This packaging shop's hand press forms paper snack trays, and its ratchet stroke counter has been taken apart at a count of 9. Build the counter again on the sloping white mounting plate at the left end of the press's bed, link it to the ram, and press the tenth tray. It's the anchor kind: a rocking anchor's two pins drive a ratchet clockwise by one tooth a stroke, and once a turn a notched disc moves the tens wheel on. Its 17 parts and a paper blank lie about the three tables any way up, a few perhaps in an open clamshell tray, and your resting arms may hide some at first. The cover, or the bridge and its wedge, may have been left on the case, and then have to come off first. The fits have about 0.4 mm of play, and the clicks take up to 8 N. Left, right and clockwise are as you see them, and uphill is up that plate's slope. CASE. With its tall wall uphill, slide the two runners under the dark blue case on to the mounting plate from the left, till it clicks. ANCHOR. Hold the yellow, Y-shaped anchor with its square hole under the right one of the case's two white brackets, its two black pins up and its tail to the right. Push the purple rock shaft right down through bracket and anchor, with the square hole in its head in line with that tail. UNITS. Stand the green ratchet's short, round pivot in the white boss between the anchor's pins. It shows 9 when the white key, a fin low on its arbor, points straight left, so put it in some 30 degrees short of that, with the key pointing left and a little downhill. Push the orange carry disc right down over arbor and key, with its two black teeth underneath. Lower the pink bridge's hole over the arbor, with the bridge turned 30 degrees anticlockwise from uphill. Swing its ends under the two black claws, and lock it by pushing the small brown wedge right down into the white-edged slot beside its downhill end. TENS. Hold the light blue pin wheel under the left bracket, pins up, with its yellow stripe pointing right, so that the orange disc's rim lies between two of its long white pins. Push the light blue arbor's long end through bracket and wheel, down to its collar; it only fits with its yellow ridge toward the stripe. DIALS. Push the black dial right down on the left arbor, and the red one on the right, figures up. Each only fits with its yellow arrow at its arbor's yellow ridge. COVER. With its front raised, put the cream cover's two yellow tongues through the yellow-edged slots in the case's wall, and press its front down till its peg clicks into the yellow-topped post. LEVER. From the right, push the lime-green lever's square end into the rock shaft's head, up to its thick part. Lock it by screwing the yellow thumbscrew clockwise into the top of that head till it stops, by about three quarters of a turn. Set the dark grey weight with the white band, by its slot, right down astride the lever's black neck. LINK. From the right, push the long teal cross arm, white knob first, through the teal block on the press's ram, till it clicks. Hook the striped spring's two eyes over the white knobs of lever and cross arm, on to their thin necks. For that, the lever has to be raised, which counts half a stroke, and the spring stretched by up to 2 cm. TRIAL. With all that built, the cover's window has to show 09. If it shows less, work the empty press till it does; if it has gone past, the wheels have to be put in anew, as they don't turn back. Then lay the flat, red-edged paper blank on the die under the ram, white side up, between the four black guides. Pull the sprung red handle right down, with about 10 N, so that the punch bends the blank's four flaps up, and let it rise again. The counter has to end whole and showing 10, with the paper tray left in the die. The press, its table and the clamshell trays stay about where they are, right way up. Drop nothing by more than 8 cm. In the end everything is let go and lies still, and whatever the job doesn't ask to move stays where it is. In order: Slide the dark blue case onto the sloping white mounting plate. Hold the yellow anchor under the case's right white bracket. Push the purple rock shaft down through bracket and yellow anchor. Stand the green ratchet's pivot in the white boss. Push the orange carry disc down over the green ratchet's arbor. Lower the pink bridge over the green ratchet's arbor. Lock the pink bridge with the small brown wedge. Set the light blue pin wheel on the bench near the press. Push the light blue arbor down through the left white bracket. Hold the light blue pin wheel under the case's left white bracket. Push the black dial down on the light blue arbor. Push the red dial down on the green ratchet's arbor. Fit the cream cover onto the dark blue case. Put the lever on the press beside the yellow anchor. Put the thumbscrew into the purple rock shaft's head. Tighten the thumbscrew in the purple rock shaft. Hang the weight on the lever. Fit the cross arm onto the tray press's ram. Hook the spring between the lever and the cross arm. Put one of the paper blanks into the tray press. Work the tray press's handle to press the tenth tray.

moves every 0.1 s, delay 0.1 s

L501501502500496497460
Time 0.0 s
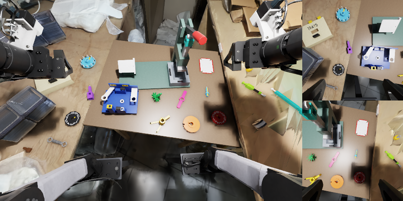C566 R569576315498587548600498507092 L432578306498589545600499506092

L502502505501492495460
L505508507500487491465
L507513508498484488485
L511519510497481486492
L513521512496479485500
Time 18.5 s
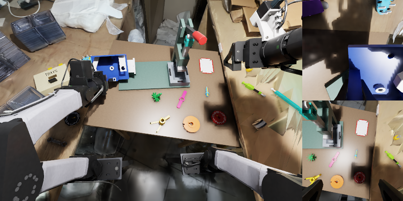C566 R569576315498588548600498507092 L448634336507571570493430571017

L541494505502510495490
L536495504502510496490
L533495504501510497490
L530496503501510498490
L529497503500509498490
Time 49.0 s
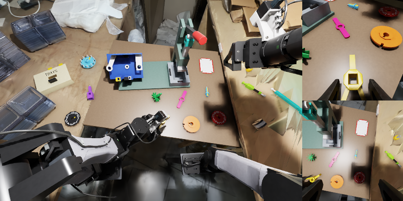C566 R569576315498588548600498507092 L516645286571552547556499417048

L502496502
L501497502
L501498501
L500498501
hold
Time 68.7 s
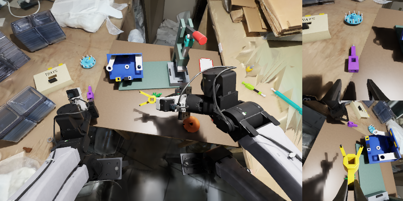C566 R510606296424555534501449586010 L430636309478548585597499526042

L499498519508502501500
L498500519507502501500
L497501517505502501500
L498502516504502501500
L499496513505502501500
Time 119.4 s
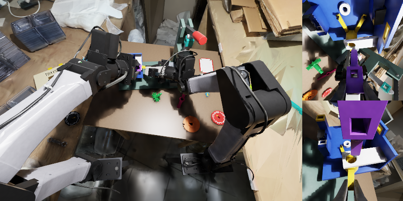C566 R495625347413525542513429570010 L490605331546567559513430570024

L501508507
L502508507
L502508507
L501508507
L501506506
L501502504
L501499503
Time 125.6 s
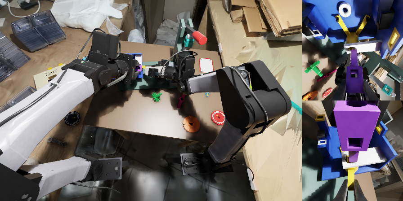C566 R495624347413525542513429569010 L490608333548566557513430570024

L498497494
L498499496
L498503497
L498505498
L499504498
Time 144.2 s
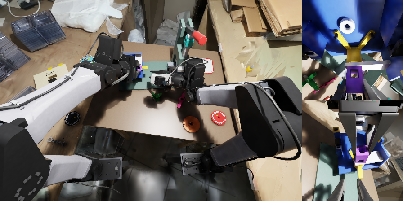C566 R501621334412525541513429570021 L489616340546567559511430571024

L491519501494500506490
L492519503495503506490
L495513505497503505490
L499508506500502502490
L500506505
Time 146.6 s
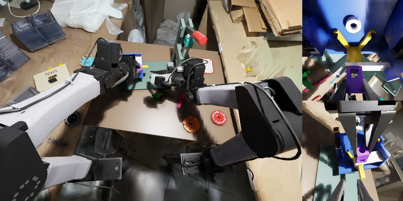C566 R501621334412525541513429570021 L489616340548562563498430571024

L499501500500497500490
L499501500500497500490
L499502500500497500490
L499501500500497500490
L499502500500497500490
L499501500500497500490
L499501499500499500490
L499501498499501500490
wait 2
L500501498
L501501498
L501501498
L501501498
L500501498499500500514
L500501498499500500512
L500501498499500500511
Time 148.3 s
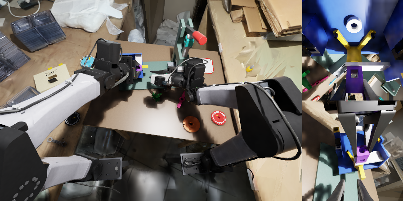C566 R501621334412525541513429570021 L489616340547562563497430571030

L500498500
L501495501
L501495501
R502509501495502496508 L500497498500501500500
R504518501490504492508 L499498494499502500500
R505524503486506487505 L496495489499502501500
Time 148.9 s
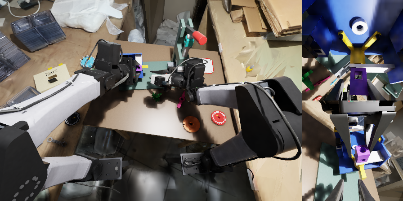C566 R501622334413527541512431571026 L489617339547563562497431572036

R505522506484508483500 L493493483498503502500
R505516507485508479500 L486489478499505505500
R505512502485506477500 L479485474501507508500
R505510495485504475500 L472485476504510513500
R507509490485503474500 L468487479507512517500
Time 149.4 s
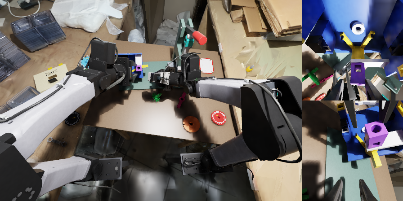C566 R504630336424551540506444583028 L485614335546565560502431572036

R510508483486501473500 L465488485509514520500
R512506479486499473500 L463487489511515522500
R515501475487498473500 L463484491512516523500
R516496473487497473500 L464480492513517523500
R517492471489496475500 L465476493513518523500
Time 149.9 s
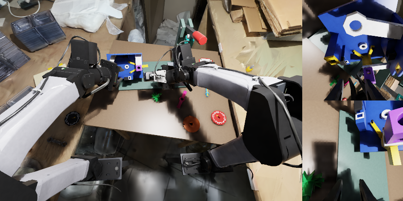C566 R506632333443576530492459591028 L470615330538573557528432568036

R518489470490495476500 L466472493514518523500
R518487471491494478500 L466471491513519523500
R517486473492494480500 L467472489512519523500
R515486476494494483500 L467472487511520523500
R514487476495494485500 L468473485510520523500
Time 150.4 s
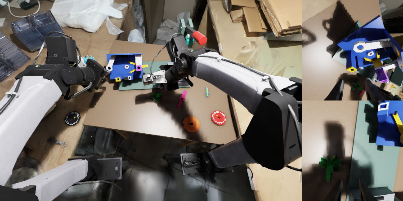C566 R511629326462590519480471594028 L455612327529577557557438555036

R513488478495494486500 L470474483510520522500
R512486480496495487500 L471474481509521522500
R510485483497495489500 L473474481508520521500
R510486484497495490500 L475473481508520521500
R509487485498495491500 L477474480507520520500
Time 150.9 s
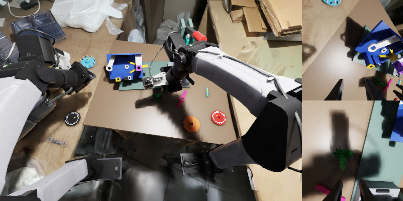C566 R515627320473596512472480594028 L442609320521581555579453539036

R507486486499495492500 L479475479507520519500
R505487488499496493500 L480475479506519518500
R504486490500496495500 L483476479506518517500
R502486494501497497500 L485476479506518516500
R500487496502498498500 L487476479505517515500
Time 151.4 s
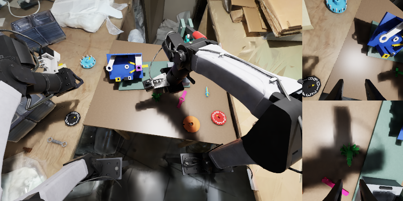C566 R516626318478597509469484594028 L433606312515584552593470522036

R499488497502498498500 L489477480505516514500
R499488497502498498500 L490477481505515514500
R499488497502498498500 L492478482505514513500
R499488497502498498500 L492478482504514512500
R500489497502498498500 L493479484504513511500
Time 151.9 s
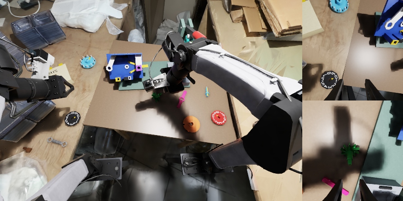C566 R516626318478597509468484593028 L427603305511586550598483507036

R500490497 L494479484504512510500
R501494497 L497480485504511509500
R502499497 L498480487504509508500
R501501498 L500481491505507507500
R501502499 L500482492505506506500
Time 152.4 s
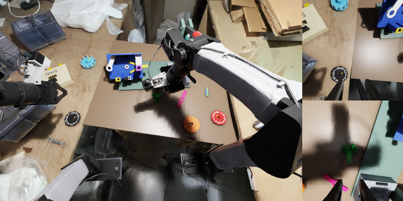C566 R516623317480597511467483593029 L424601300509587549600492496036

L499482492505506506500
L500483493504504505500
L500482494504504504500
L500482495505503504500
L499482497505502504500
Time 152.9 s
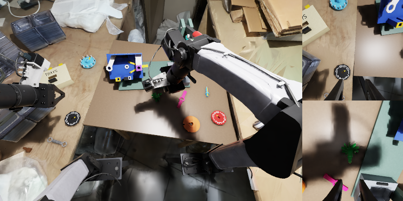C566 R516623317480597511467483593029 L423601298508587548600496492036

L499482498506501504500
L500482499506501503500
L500483499506500503500
L501483500505500503500
L502483500505501503500
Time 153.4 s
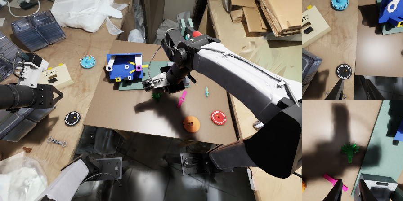C566 R516623317480597511467483593029 L422600298507587549600497492036

L501483500505501503500
L501484500505500503500
L502486499504501502500
L502492499
L501497500
L501501500
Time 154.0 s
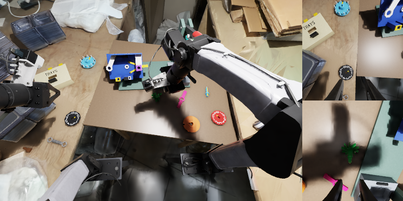C566 R516623317480597511467483593029 L422596298504585552600501491036

hold
hold
hold
hold
hold
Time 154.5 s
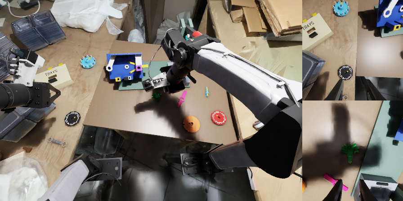C566 R516623317480597511467483593029 L422596298505585552600500491036

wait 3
R498502504501500501500
R497504508503501501500
R495511509503501501500
R495517510503501501500
R495520508
R494523508
R494523507
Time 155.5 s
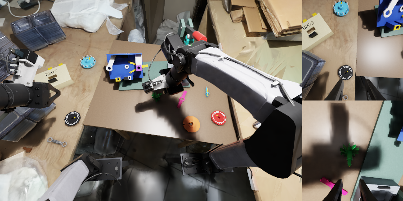C566 R516627318479597513467481592029 L422596298505585552600500491036

R493524507500501499500
R494523506
R494522506
R496517505
R496515505
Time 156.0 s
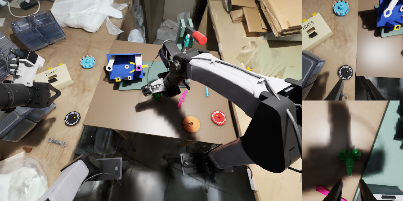C566 R515633318479597513466481592029 L422596298505585552600500491036

R497515504499502499500
R497515503
R498516502498502499500
R498516501498502499500
R499515499497501498500
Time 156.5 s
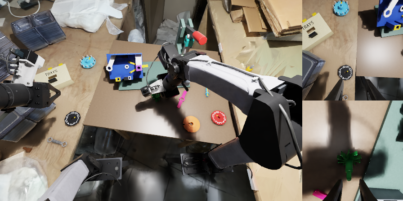C566 R514636318479597513466480592029 L422596298505585552600500491036

R499514498496501498500
R499511498497501498500
R499509499497501498500
R499509499498501499500
R499509499498501499500
R499509499498501499500
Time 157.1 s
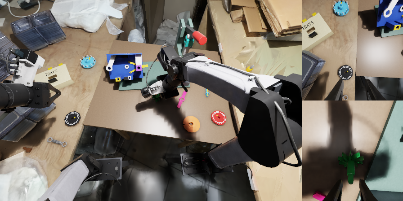C566 R514638318479597511465482592029 L422596298505585552600500491036

R499507500
R499505501
R500502501
hold
hold
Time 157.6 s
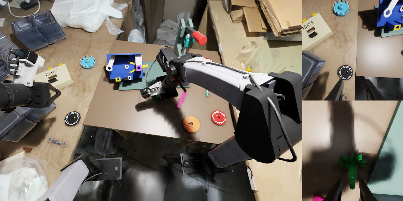C566 R514640318480598510466484592029 L422596298505585552600500491036

hold
hold
R500500500500500499471
R500499500500500499471
R500499500500500499489
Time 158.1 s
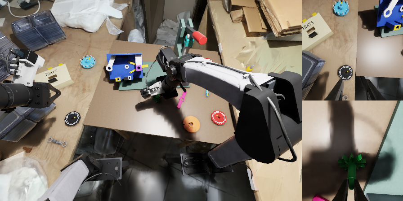C566 R514640318480597511466483593009 L422596298505585552600500491036

R501500499499500499493
R502500499499500499493
R502500499499500499493
R504498495497500498493
R506495490495500497493
R506486490495500497493
R506477491495500498493
R501472500499500500493
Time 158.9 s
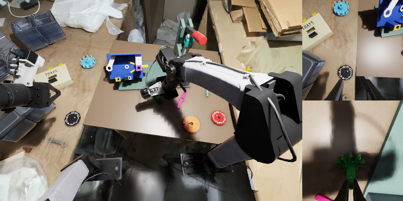C566 R514639317482598508466486593008 L422596298505585552600500491036

R496469508504500502493
R496476507504500503493
R498482504503500502493
R499484502503500502493
R499484502503500502493
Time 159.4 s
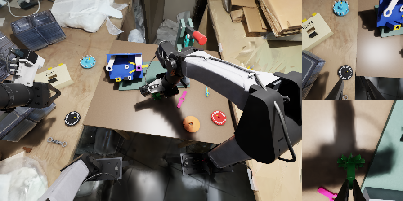C566 R514635317482598508466487593008 L422596298505585552600500491036

R499484503503500502493
R499484503503500502493
R498485503503500502493
R499488503503500502493
R499492501
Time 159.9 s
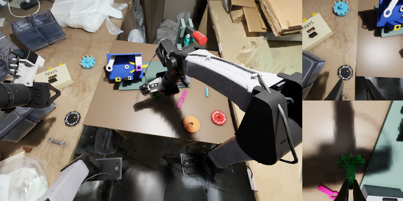C566 R514632318481598509466485593008 L422596298505585552600500491036

R500497500
hold
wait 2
R504497492498500500493
R508493484496499499493
R516485472495501498493
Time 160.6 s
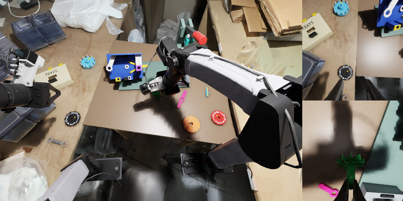C566 R514630317481598510466484593008 L422596298505585552600500491036

R522478464495502498493
R524476462496506498493
R525480461495510498493
R519490471494517499493
R513496482494522500493
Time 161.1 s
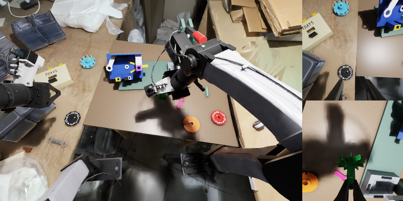C566 R519617308479597513470481594008 L422596298505585552600500491036

R504501496495526501493
R498501505496529502493
R494499510497530503493
R491495513498530504493
R488493514498530504493
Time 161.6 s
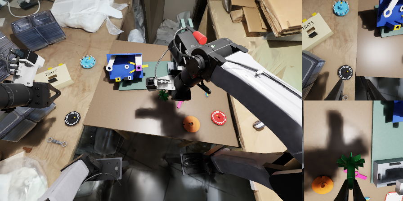C566 R520613307479597515501484599008 L422596298505585552600500491036

R487495515498529504493
R487498514497529504493
R488500514496529504493
R487499514496529505493
R487498514497529505493
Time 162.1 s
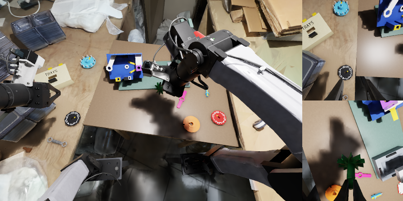C566 R516608310478595521535488593008 L422596298505585552600500491036

R487498514497529506493
R487498514496529506493
R487499514496529506493
R486499514496528506493
R486499513496528506493
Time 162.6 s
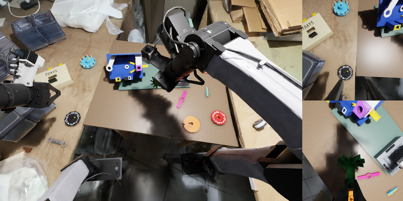C566 R511603313476594525564496577008 L422596298505585552600500491036

R486498514497528507493
R486498514497528507493
R486498514497528508493
R485498515497528508493
R485498515496528508493
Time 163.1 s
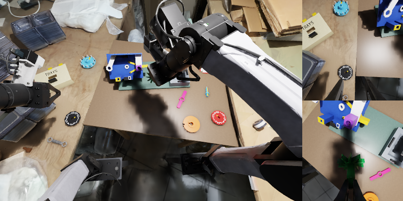C566 R506598315474592529585508553008 L422596298505585552600500491036

R484498515496528509493
R485498514496528509493
R485499513496528509493
R485499514497528509493
R484499514497527509493
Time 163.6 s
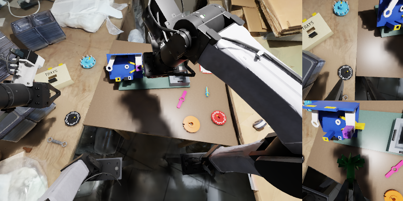C566 R501594317471590533595522523008 L422596298505585552600500491036

R484499514497527510493
R484498515497527510493
R484497515497527511493
R483497515497527511493
R483497514496527511493
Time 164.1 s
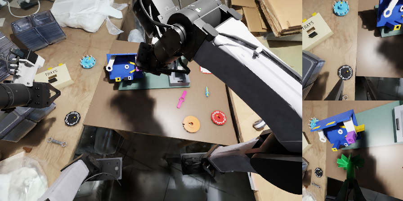C566 R497589318469587537593536493008 L422596298505585552600500491036

R482498514496526512493
R483498514496526512493
R483498514496526512493
R481497515497526513493
R480498516497523512493
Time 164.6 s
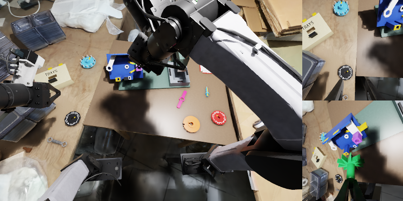C566 R492584319466584541579550464008 L422596298505585552600500491036

R479499517498521512493
R476504522500517510493
R474508524502513509493
R471516528504508506493
R470522531505504505493
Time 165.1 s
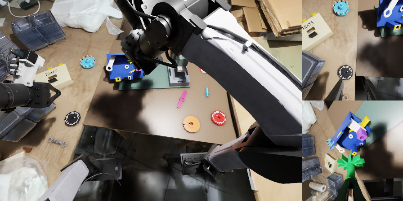C566 R487583321464583543564556447008 L422596298505585552600500491036

R471529532505502503493
R472535531505500501493
R475540528504500500493
R476541526503500499493
R478539525503501499493
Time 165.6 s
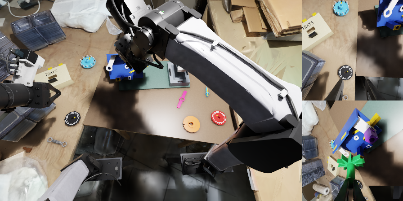C566 R480590327462581545561558447008 L422596298505585552600500491036

R480538524504501500493
R482538522503500500493
R483539520503500499493
R483536520503500499493
R485537518
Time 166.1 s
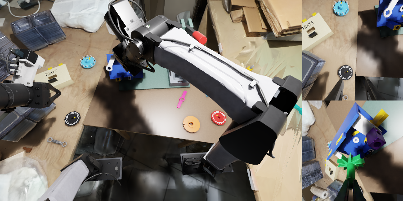C566 R476599331462581545561558446008 L422596298505585552600500491036

R487536517
R488535517
R489532517502499499493
R491530518
R492527516
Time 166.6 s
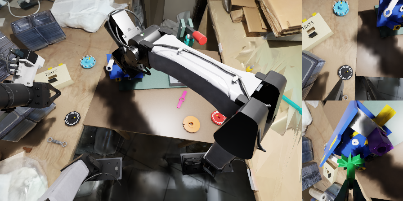C566 R474606333463581545561558446008 L422596298505585552600500491036

R493526515
R494527515
R495527514501499498493
R496528514501499497493
R496527514501499497493
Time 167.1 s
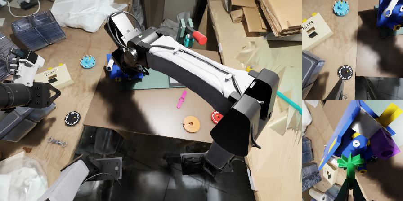C566 R473608334462581545561558446008 L422596298505585552600500491036

R498526514501500497493
R499524513501500497493
R499522513
R499521512
R498521512
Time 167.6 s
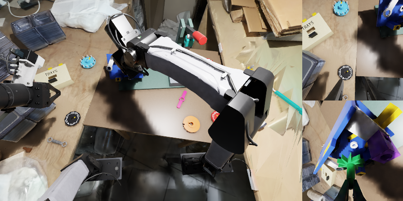C566 R473609335463582544562557446008 L422596298505585552600500491036

R498521512
R498521512
R498521512
R498518510
R499511507
R499503504
R499499503
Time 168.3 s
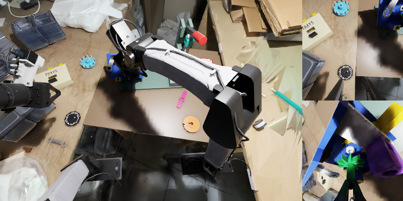C566 R473615337465583543564555446008 L422596298505585552600500491036

R501499502
hold
hold
hold
hold
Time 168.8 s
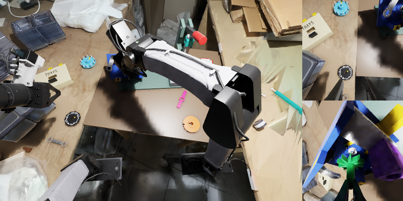C566 R473615338465582545563556447008 L422596298505585552600500491036

hold
R500498502501502500493
R500497504502503500493
R500498504503504500493
R499499504503504501493
R498501500501502501493
